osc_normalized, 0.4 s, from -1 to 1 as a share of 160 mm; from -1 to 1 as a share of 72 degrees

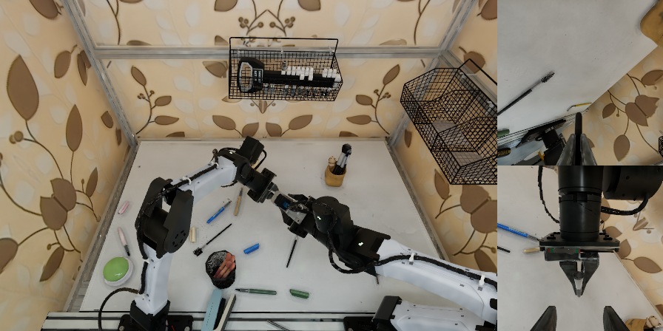R 275 -54 218, 78 50 -38, 63 -55 55, 40. L 353 -43 136, -6 -73 -68, 63 -56 54, 6. Camera -141 44 857, 66 1 -75, 1 -100 -1

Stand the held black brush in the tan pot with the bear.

[0.177, 0.127, -0.047, 0.019, -0.016, 0.004, 0.14, 0.000, 0.000, 0.000, 0.000, 0.000, 0.000, 1.00]
